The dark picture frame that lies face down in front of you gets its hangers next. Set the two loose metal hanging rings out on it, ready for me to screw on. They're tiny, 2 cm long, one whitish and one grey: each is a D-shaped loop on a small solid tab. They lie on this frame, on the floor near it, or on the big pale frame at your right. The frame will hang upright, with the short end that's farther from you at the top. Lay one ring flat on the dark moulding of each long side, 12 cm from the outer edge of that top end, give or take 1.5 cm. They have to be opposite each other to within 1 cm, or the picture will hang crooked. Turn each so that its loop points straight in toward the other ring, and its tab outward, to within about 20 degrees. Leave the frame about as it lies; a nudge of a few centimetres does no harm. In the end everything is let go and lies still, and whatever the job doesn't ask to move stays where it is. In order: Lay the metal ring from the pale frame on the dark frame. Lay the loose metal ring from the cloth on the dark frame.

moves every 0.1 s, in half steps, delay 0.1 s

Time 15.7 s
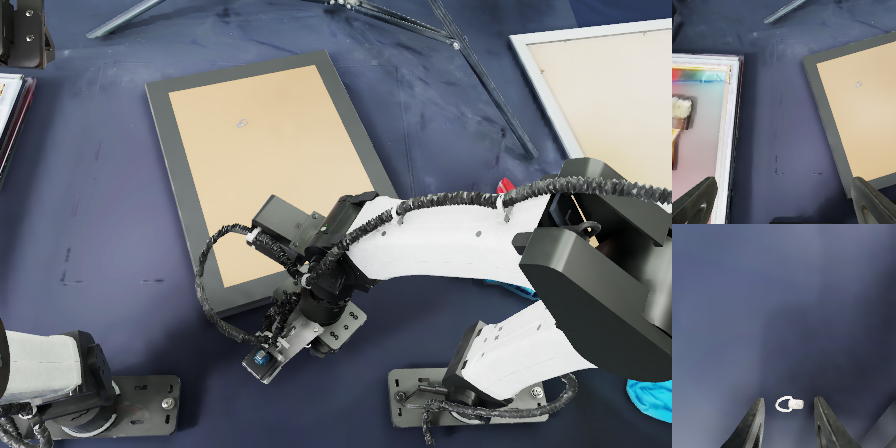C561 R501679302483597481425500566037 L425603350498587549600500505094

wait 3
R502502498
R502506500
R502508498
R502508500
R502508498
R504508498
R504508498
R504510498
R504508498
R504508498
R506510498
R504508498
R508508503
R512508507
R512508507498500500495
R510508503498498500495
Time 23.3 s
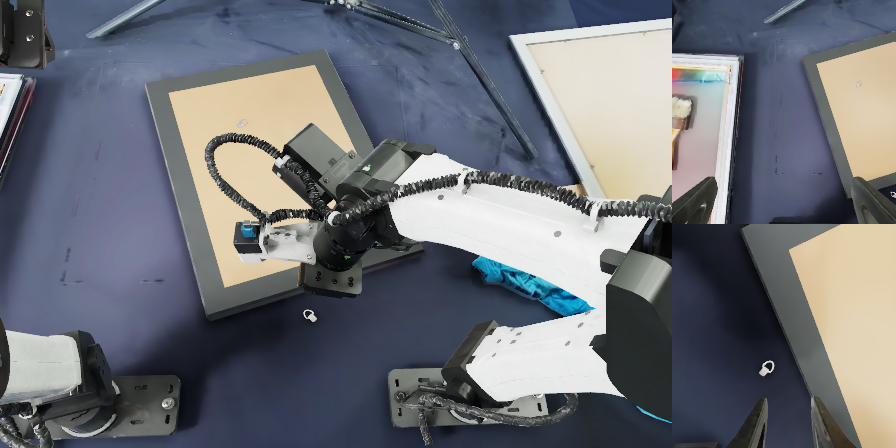C561 R503664317476597499508503600032 L425603350498587549600500505094

R506518500504568494500
R506518502504568494500
R508518501504568494500
R508518503506570494500
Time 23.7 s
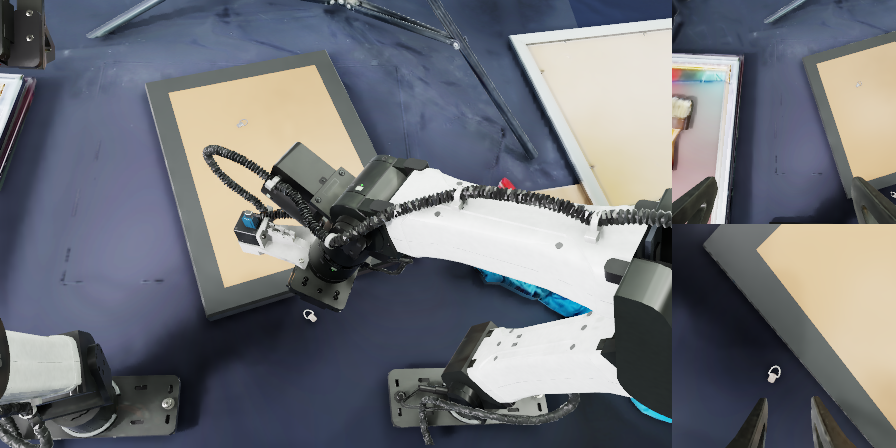C561 R503665316479598504536504593032 L425603350498587549600500505094

R510520503506570494500
R510520503506568496500
R510522503506568496500
R510524503504568494500
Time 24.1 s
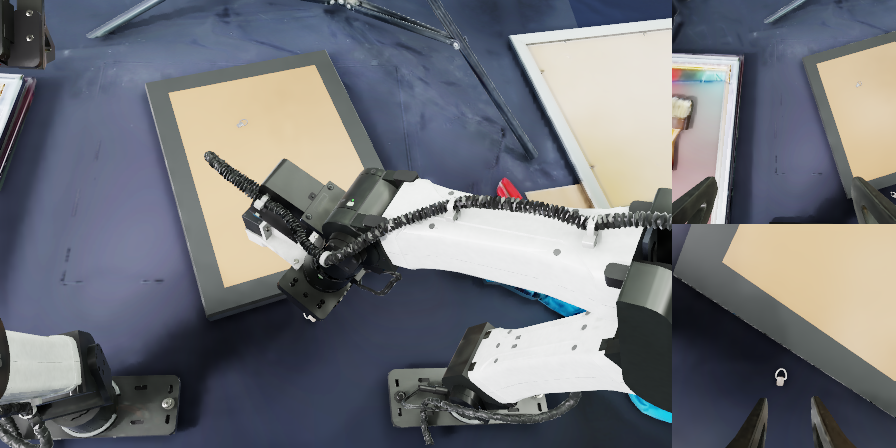C561 R503666315483598509561504579032 L425603350498587549600500505094

R510524503504568494500
R512526503505568492500
R512526503505568492500
R512526503505568492500
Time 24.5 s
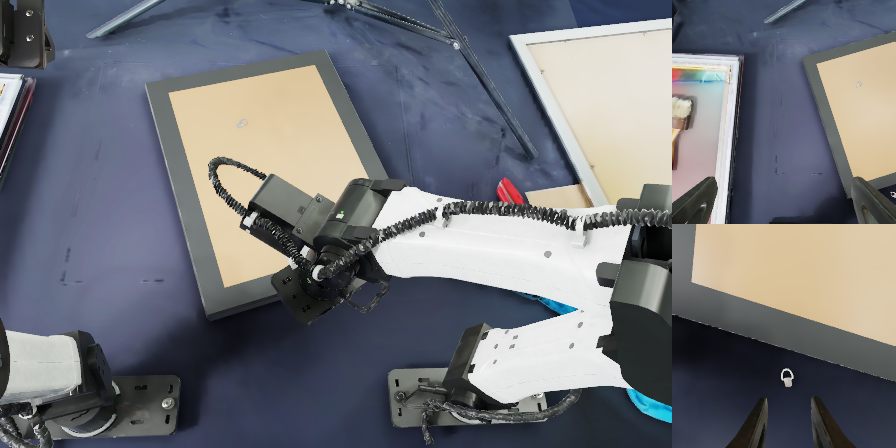C561 R503668313487599511582504558032 L425603350498587549600500505094

R512524505505568492500
R510522505507568492500
R510520505507568492500
R506516506508566495500
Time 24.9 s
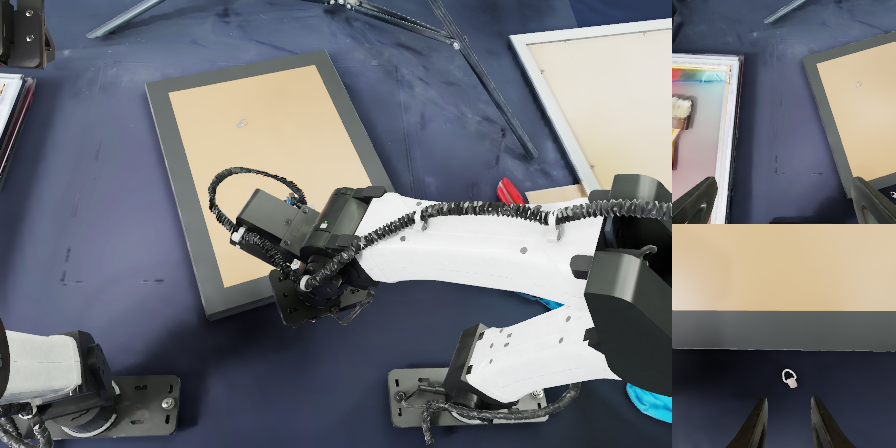C561 R503670312493599512595503531032 L425603350498587549600500505094

R505514508508566497500
R505514508508566495500
R506514506508566495500
R506516506507566492500
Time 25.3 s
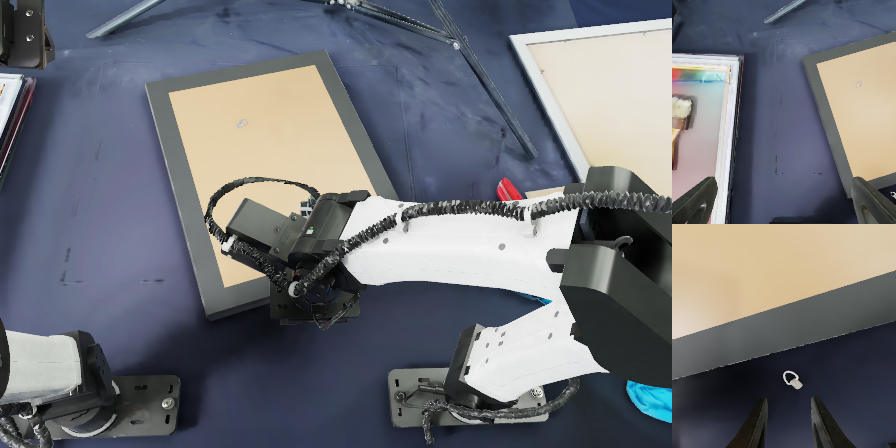C561 R503672311497599512600503502032 L425603350498587549600500505094

R510516505507566492500
R514516505507566492500
R516516503507564492500
R516516501505564490500
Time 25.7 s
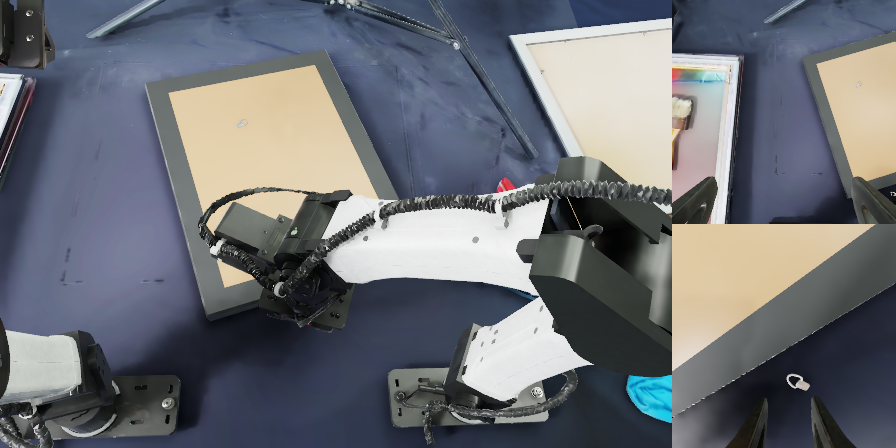C561 R502674311500599510596503472032 L425603350498587549600500505094

R514518501505564490500
R516518499505564490500
R518518497503564490500
R518514497503546490500
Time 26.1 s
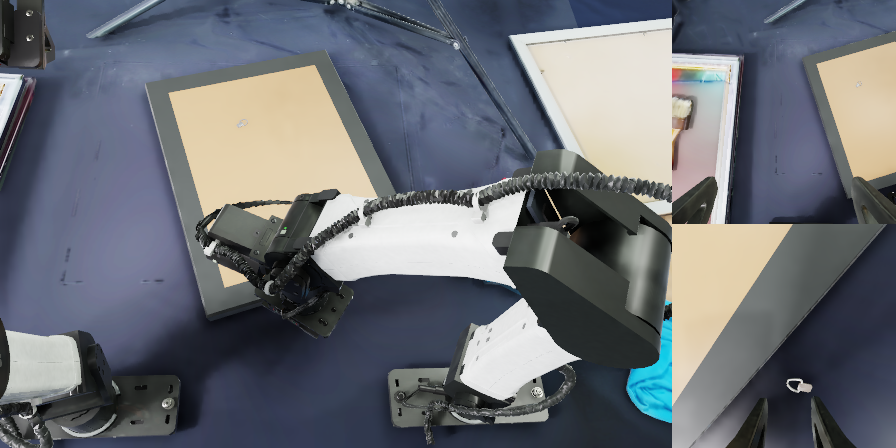C561 R502676311504600509582502442032 L425603350498587549600500505094

R516512499503530490500
R518508497503516490500
R518508497503510490500
R518508497503506490500
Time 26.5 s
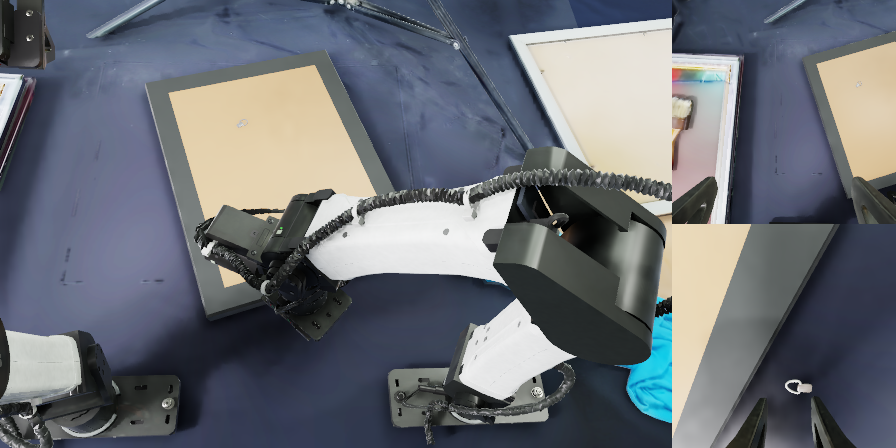C561 R501676311504600509575503434032 L425603350498587549600500505094

R518508497503506490500
R518508497503504490500
R518506499503502490500
R516504501503500490500
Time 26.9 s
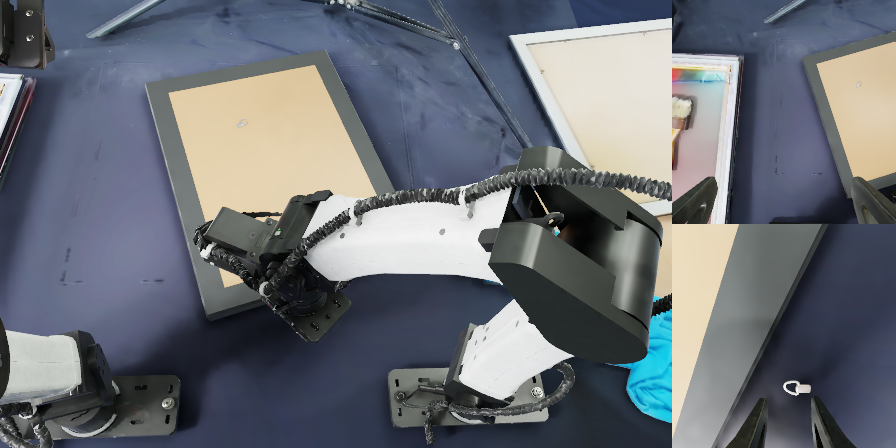C561 R502677311505599509573502432032 L425603350498587549600500505094

R516504501503500492500
R512502499500498494500
R508500499
R506500498
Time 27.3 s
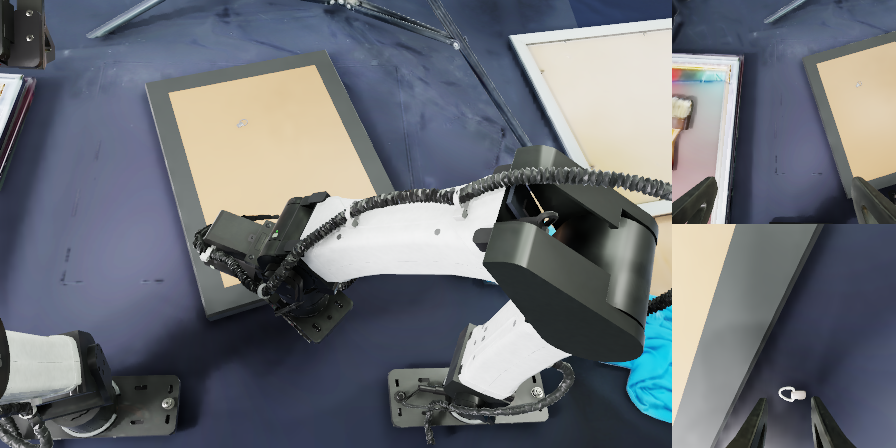C561 R503677311508599510573501432032 L425603350498587549600500505094

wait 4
R500504500
R498506500
R498508500
R498510500
R498512500
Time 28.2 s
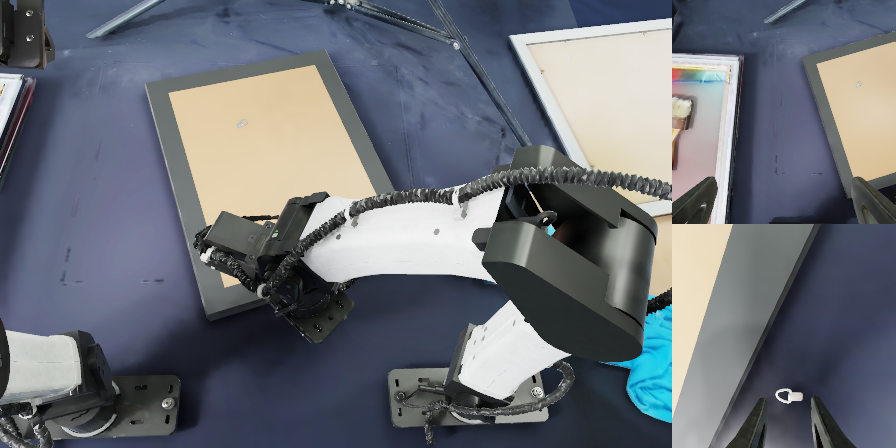C561 R504677311509599510573500432032 L425603350498587549600500505094

R498512500
R496510502
R492510501
R490508503
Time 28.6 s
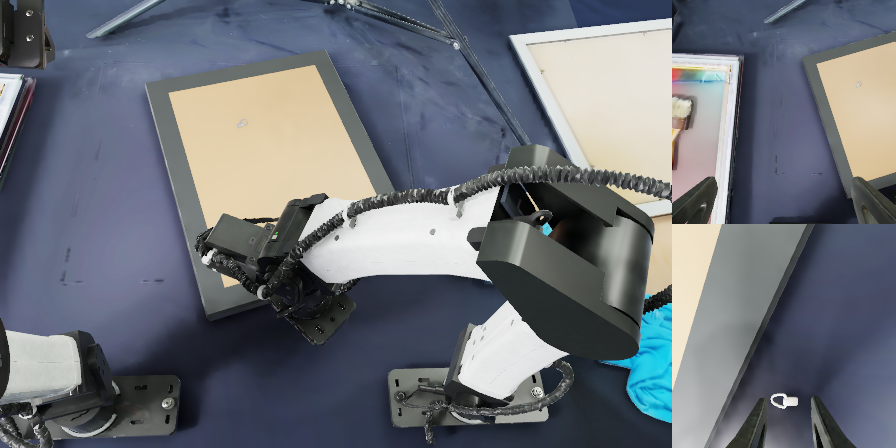C561 R504678311511599509573498432032 L425603350498587549600500505094

R490508503
R490508503
R490506503
R490506503
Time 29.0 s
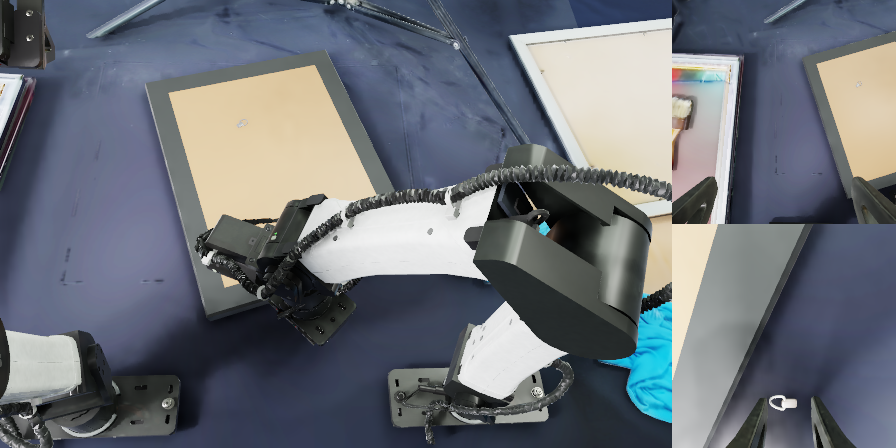C561 R505678310511599509573498432032 L425603350498587549600500505094

R490504503
R492502501
R494502502
hold
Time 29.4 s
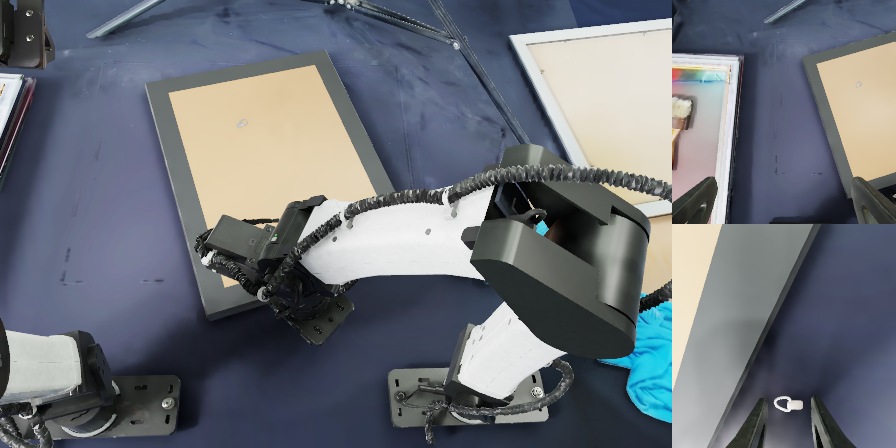C561 R504679311509599509574500432032 L425603350498587549600500505094

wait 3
R498500496
R496502494
R496502496500500500495
R496502496500502500495
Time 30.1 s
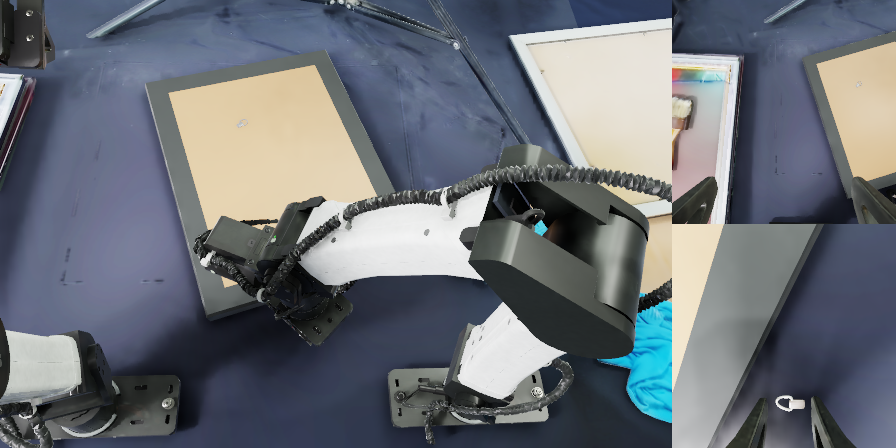C561 R503679311509599510574500433031 L425603350498587549600500505094

R498502498500502500492
R498502498500502500492
R498502498498502500492
R498502498498504500492
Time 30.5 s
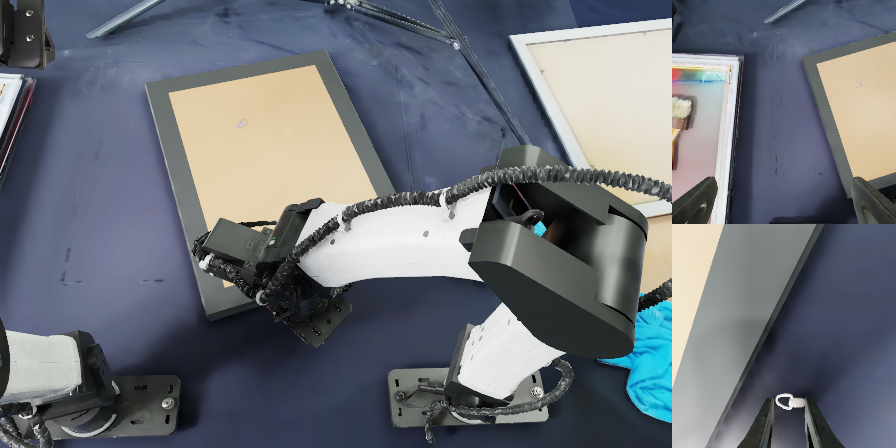C561 R503679310509599510575500433022 L425603350498587549600500505094

R498502498498504500492
R498502498498502500492
R498502498498504500495
R498502498498504500495
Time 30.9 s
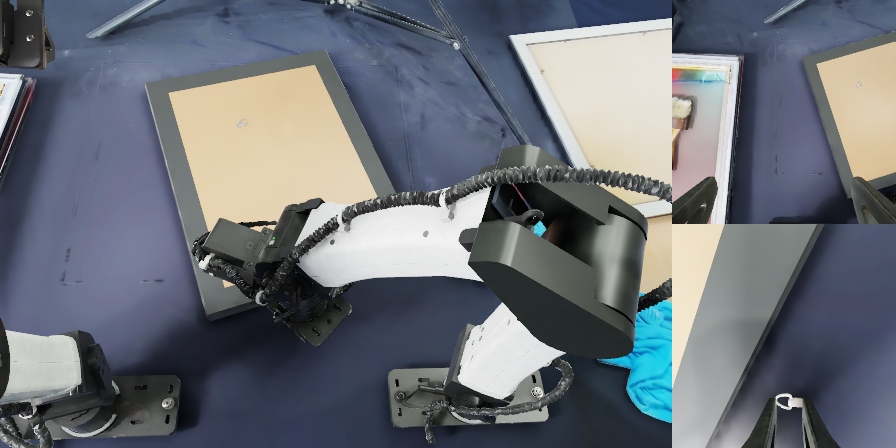C561 R503679310509599510575500433019 L425603350498587549600500505094

R498502498498504500506
hold
hold
hold
